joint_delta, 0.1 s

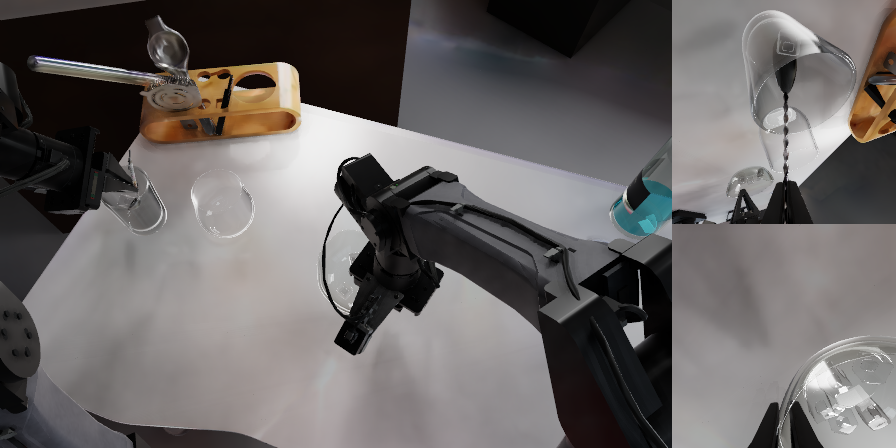R joints 33 101 66 -54 1 -114, 259 -58 44, 0 1 -100, 55 83 1, 10. L joints 22 107 92 -69 30 -62, 374 298 148, 26 -42 -87, 95 -5 31, 4. Camera 8 -11 718, 47 4 -88, 2 -100 -4

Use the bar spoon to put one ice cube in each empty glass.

R501500496495502505495 L500500500500500500496
